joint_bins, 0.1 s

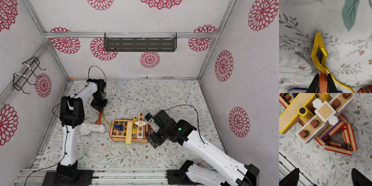R joints 43 60 56 -61 -1 0, 172 -139 172, 32 30 -90, 69 -72 0, 91. L joints -10 138 116 -78 1 -6, 415 221 27, -16 2 -99, -9 -100 0, 14. Camera -130 -65 890, 63 1 -77, 0 -100 -1

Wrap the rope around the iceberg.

128 128 128 128 128 128 254 128 125 123 128 128 128 0
